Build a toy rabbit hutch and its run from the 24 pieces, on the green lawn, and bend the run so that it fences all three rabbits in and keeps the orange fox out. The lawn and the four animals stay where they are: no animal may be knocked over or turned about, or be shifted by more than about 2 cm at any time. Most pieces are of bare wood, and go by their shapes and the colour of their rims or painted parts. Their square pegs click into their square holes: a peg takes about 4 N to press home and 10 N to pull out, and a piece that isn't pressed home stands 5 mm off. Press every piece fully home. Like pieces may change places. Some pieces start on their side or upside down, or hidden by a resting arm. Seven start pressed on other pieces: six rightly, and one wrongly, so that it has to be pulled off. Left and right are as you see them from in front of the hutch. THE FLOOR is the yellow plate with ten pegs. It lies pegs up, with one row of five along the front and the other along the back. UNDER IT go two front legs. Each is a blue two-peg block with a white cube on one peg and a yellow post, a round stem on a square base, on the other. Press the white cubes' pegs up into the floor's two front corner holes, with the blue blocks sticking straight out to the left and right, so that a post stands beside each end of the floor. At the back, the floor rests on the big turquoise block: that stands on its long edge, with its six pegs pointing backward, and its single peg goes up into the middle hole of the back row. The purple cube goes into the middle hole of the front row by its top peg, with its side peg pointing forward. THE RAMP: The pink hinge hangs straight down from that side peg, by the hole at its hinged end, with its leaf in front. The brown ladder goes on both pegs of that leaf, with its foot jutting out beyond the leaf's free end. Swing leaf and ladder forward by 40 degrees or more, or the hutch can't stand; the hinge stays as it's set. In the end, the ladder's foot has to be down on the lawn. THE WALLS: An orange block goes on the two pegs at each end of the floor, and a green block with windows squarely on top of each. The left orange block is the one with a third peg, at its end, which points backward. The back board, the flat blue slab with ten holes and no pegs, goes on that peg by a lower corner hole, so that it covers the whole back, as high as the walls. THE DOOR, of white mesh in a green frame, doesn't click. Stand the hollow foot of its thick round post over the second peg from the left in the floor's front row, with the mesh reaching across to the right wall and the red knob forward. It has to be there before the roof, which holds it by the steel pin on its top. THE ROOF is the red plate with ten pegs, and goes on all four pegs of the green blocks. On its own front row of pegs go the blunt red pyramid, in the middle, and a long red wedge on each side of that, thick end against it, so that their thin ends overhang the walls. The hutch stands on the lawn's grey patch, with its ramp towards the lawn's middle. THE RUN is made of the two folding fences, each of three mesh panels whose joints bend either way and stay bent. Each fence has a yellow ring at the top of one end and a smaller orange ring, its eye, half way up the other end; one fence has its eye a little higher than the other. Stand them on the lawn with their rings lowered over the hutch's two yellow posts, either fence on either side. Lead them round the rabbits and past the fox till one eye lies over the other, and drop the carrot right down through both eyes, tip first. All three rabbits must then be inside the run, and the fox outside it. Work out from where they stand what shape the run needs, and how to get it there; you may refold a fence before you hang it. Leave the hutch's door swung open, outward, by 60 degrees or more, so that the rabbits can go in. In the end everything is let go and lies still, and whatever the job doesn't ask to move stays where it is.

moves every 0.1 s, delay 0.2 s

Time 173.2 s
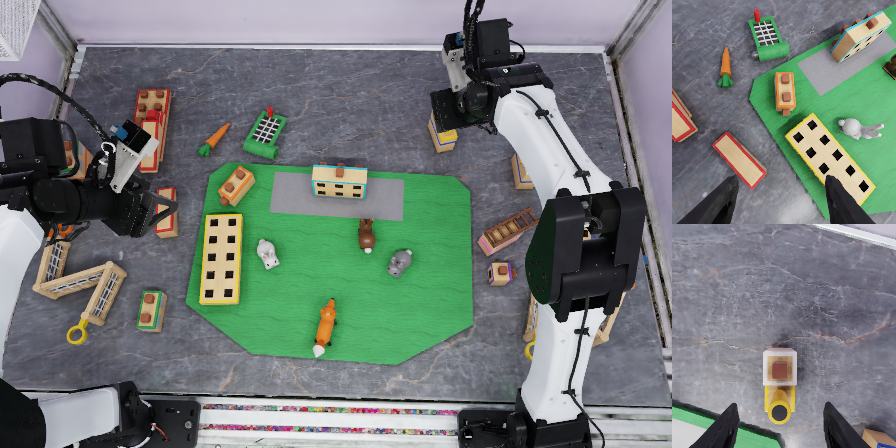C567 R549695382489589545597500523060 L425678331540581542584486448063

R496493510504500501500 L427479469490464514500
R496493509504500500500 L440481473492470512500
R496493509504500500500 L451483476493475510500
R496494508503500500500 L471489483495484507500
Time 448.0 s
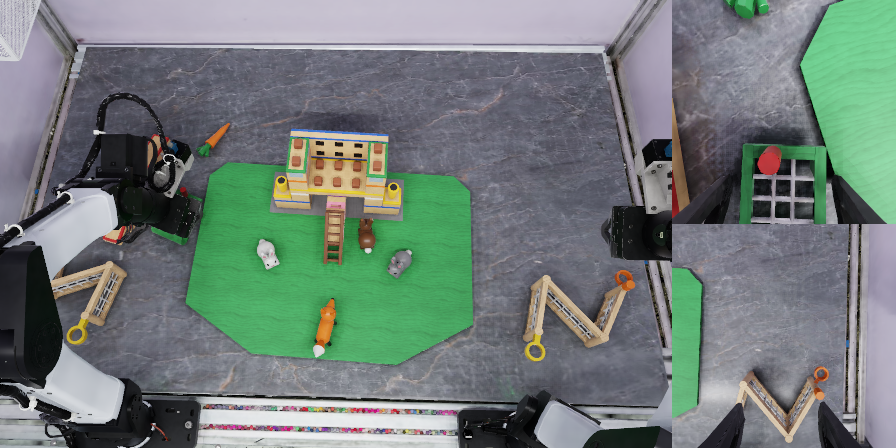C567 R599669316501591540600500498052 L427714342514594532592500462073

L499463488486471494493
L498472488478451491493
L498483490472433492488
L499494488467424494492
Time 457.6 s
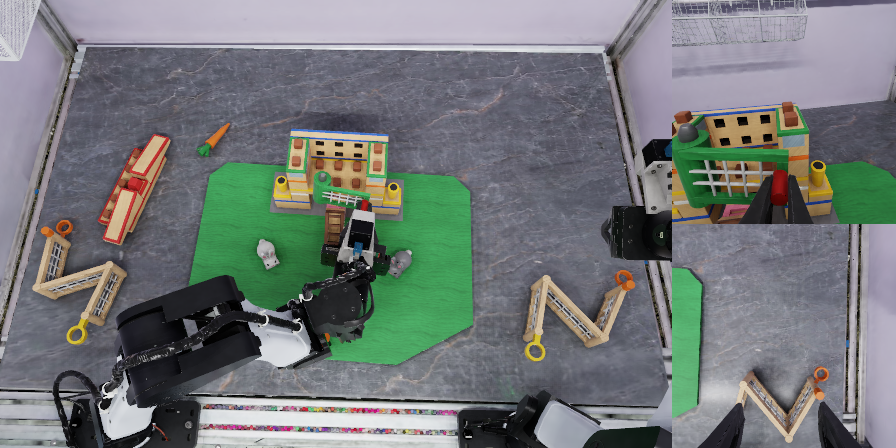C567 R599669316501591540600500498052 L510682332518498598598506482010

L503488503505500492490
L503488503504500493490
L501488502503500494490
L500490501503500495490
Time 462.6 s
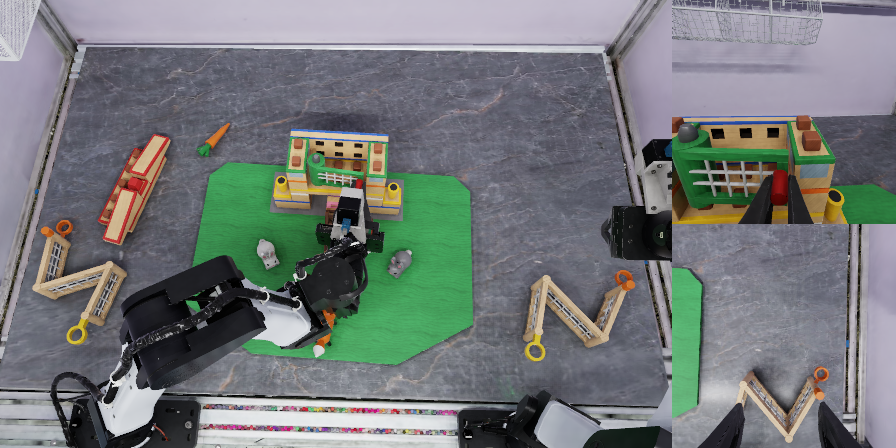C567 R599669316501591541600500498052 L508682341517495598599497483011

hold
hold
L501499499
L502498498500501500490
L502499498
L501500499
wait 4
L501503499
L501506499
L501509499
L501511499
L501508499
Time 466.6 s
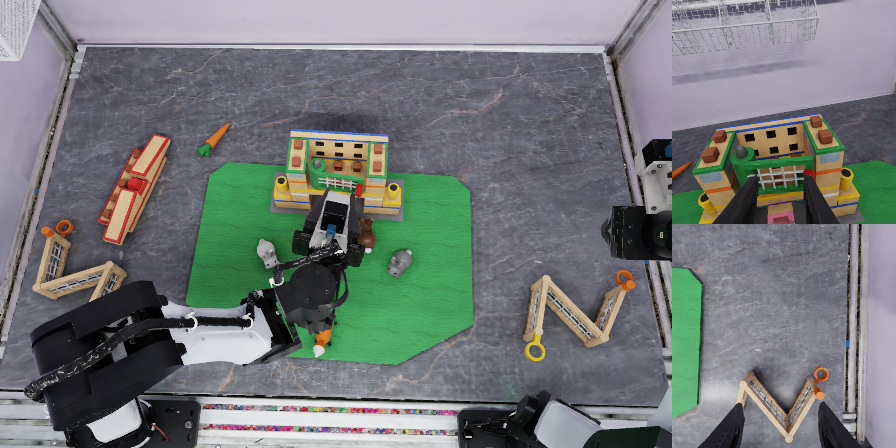C567 R599669316501591541600500498052 L494674335518510598597518480036

L427532498470507523506
L430532496469508517500
L434529496470509510506
L438527496471510505500
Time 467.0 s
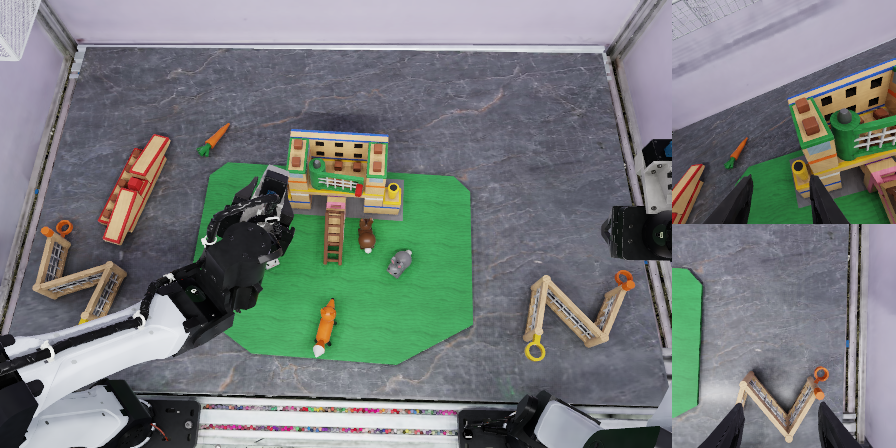C567 R599669316501591541600500498052 L467677339513536592591533474043

L441524499473509500506
L444517502476509495500
L442510508480506491505
L439509511483504489500
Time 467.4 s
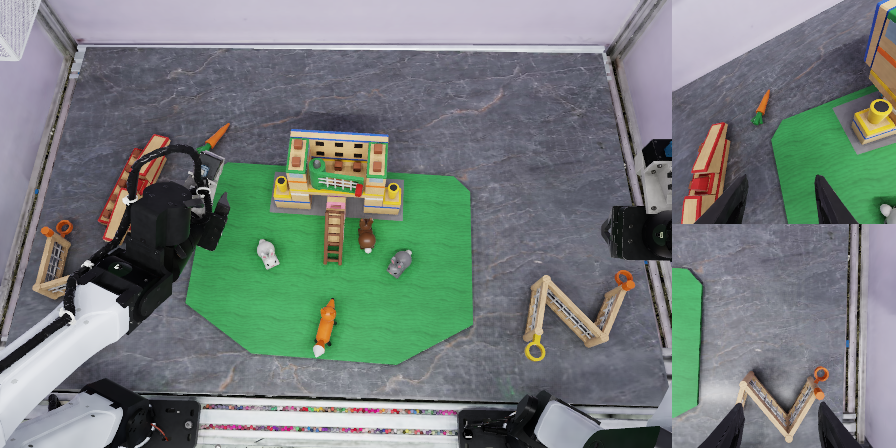C567 R599669316501591541600500498052 L444685340510559580590529468050

L437515513486501488505
L437518513488499487500
L446519511491498488500
L455517510493498490500
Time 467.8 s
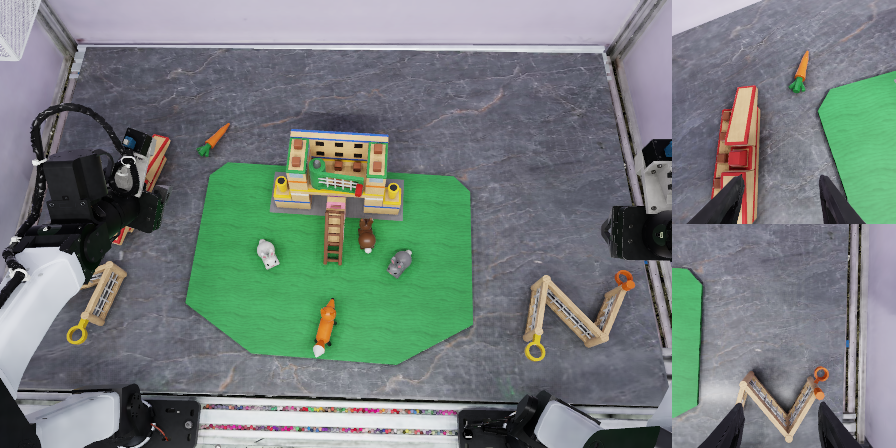C567 R599669316501591541600500498052 L416692345512574566595510471056

L476515509497501494500
L490514510500503497500
L498506509503504499500
L498499510505503500500
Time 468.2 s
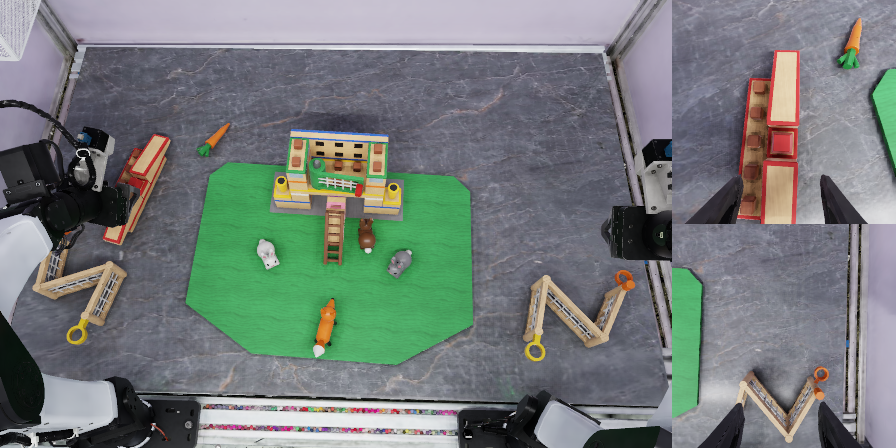C567 R599669316501591541600500498052 L405700347515579559597499476056

L498495509505503500500
L498495507504502501500
L498496506503502501500
L497496505503502501500
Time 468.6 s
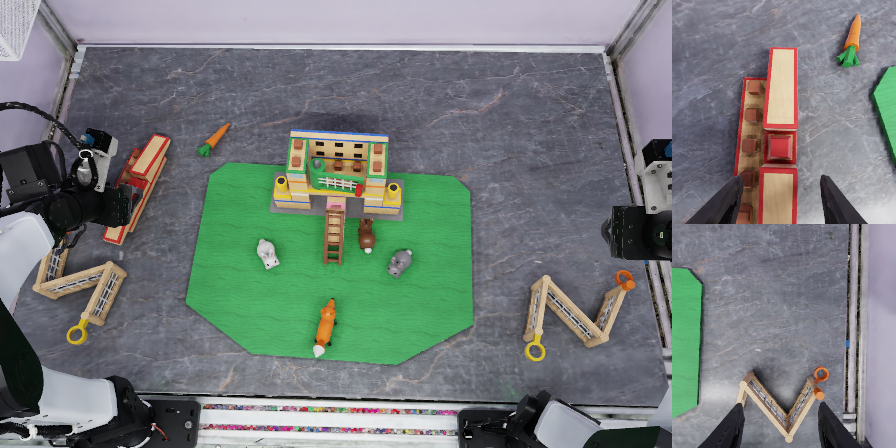C567 R599669316501591541600500498052 L406701348517578560597499474056

L497497505
L497497504
L497497503
L498497503
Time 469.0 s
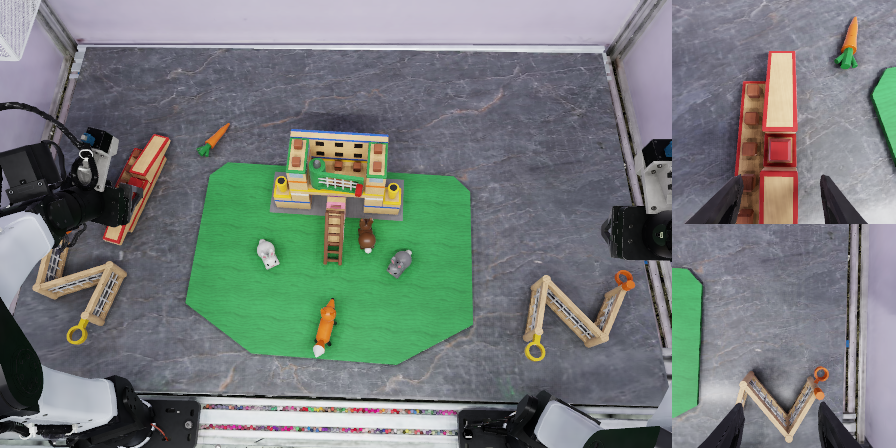C567 R599669316501591541600500498052 L405701349518577561596499473056

L499497502
L499497502
L499498501
hold
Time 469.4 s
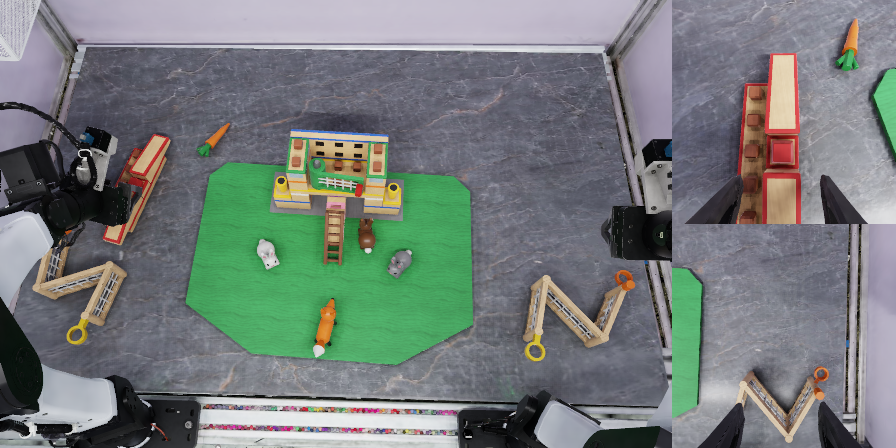C567 R599669316501591541600500498052 L405701349518577561596500472056

hold
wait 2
L500504503501499500500
L500508507
L502517509
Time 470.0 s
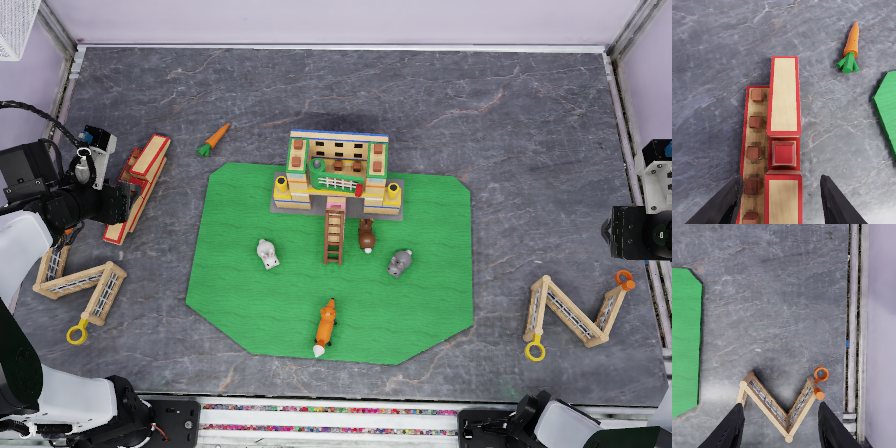C567 R599669316501591541600500498052 L405700350518577562596500472056

L504525507499500499500
L504523505
L505519502
L506513500
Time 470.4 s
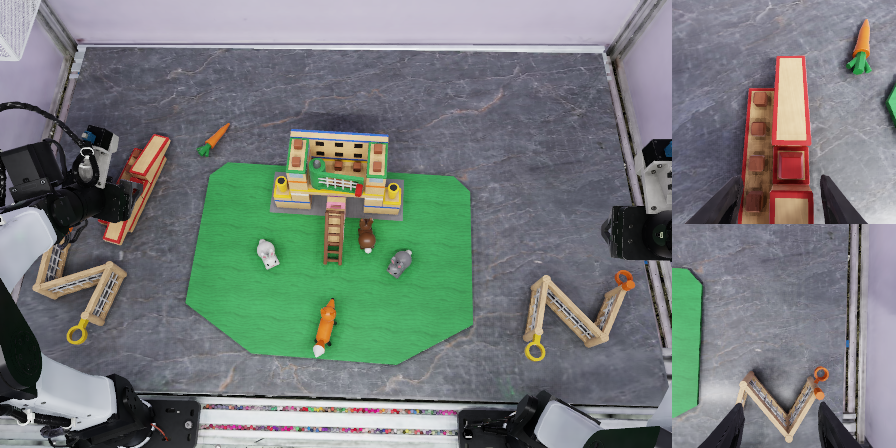C567 R599669316501591541600500498052 L404705353517576562596500473056

L506509498
L506508496
L506509495
L507509494
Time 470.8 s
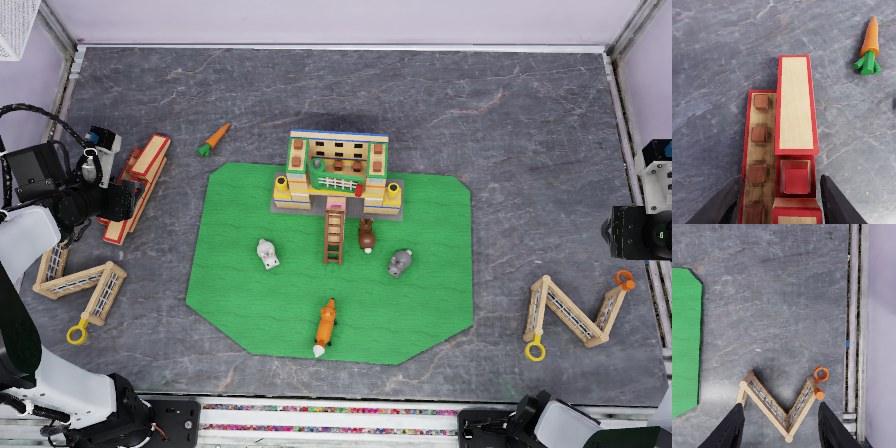C567 R599669316501591541600500498052 L404706354517575564596501473056

L507509494497499499500
L506508495
L502505497
L499502499
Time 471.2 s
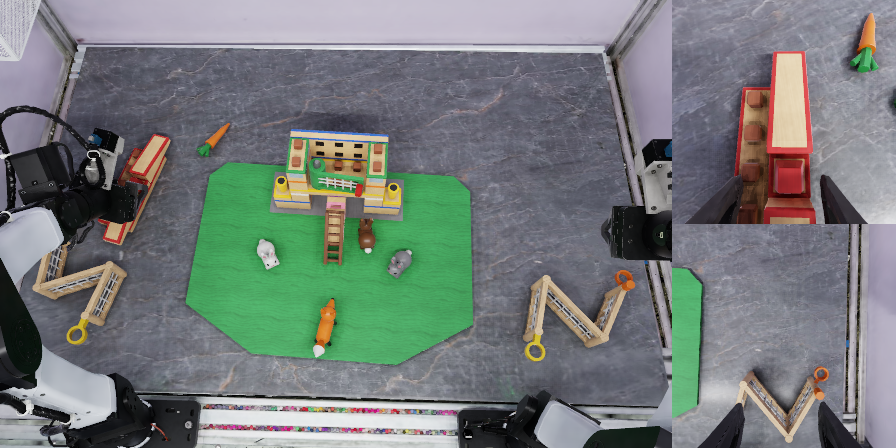C567 R599669316501591541600500498052 L406708353518576562596500472056

L498501499
hold
hold
hold
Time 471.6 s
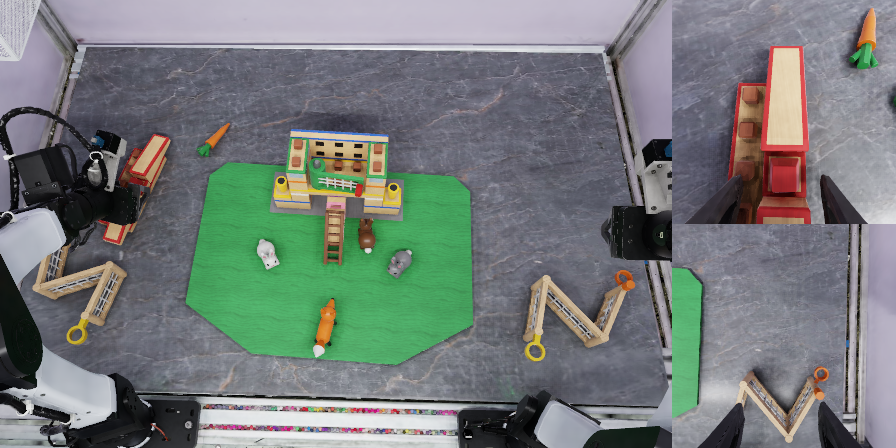C567 R599669316501591541600500498052 L406708353518576562596500473056

L500500500500500500460
L500500500500501500460
L500500500500501500462
L500500500500500500470
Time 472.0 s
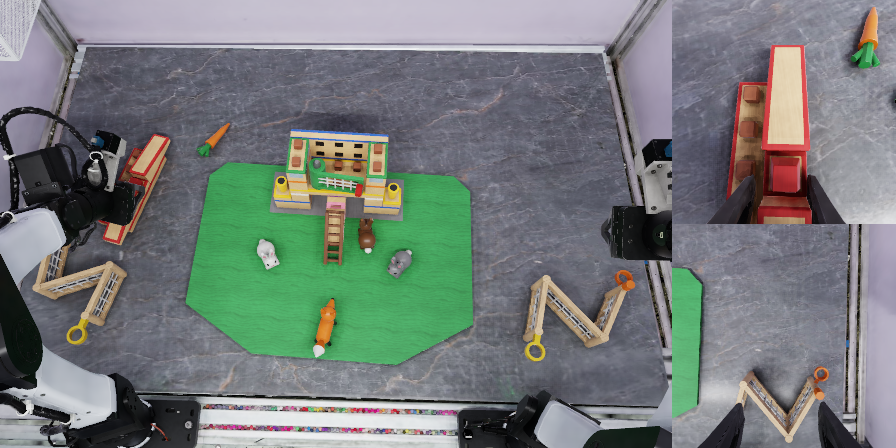C567 R599669316501591541600500498052 L405708353517577562596500473031

L500500500500500500470
L500500500500500500470
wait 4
R486500508508498497500 L502493494497500499490
R473500515515495494500 L504485489494501498490
R451501519524491493500 L508474488493502498490
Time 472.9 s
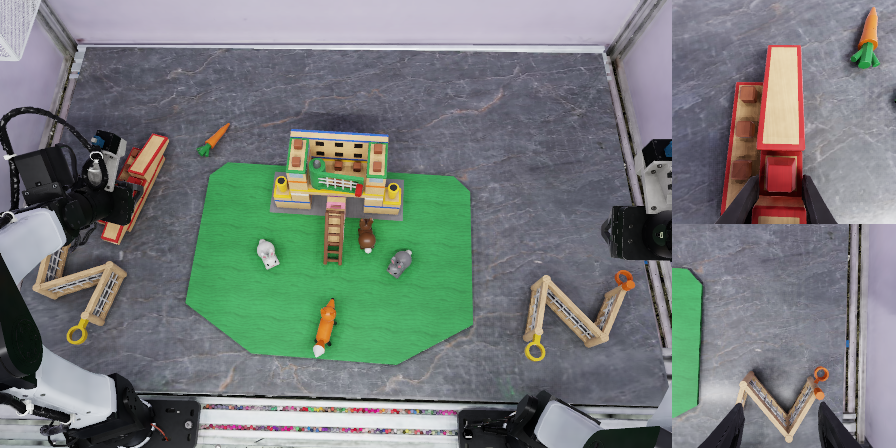C567 R599669316501591541600500498052 L405708353517577562596500473031

R441496522530491493500 L512464487493504498490
R434496522533490497500 L521452489495508499490
R431494523535491500500 L530442492497513500490
R427492522535489506500 L539436496500518501490
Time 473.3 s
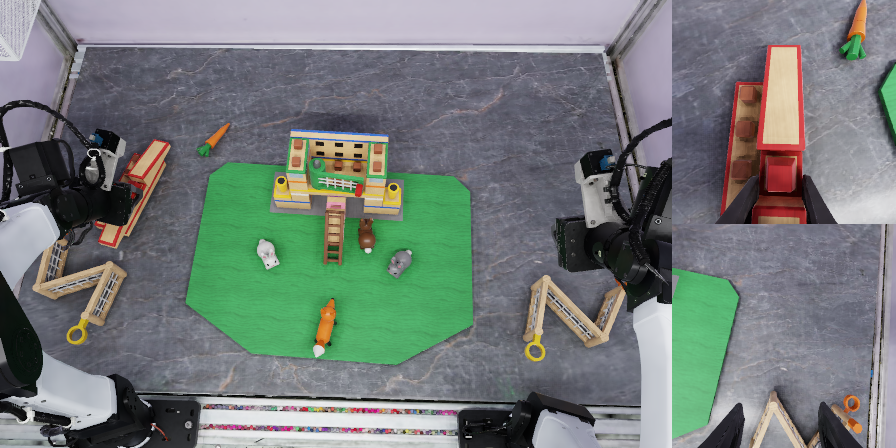C567 R577673319496580560598493516052 L408703349520582554596495472031

R422488521536487511500 L543435497501521501490
R421480520538486517500 L548438496502523500490
R419473519539486522500 L551440494502524499490
R426477515534486523500 L554442492502525498490
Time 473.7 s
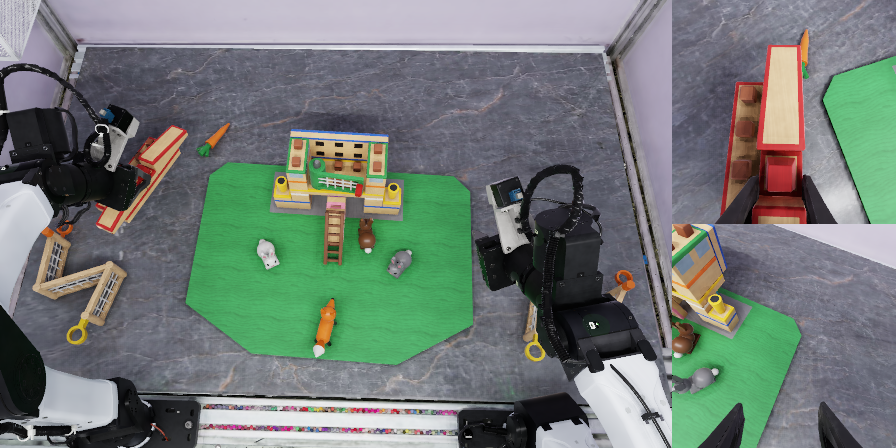C567 R552678321479564574593491534052 L417689349526583549591497458031

R431481511529487524500 L555443492502526498490
R447503505515489518500 L556446492502526497490
R458521498504491511500 L557452491500527497490
R476508500503495509500 L558459489498527497490
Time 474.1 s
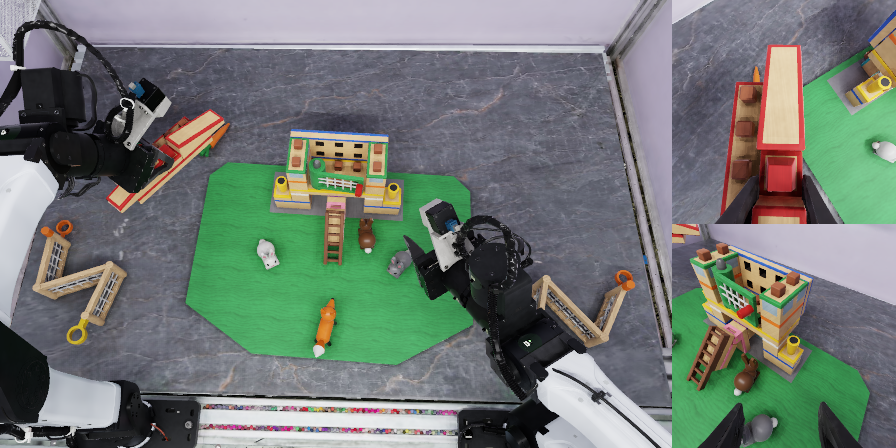C567 R526685322453542578584495554052 L435671349538582543576499435031

R486494502505498508500 L559462488498527497490
R494483504507500508500 L560463487498528496490
R495485503506500506500 L560463486498529496490
R497490502504500505500 L562466486499529495490
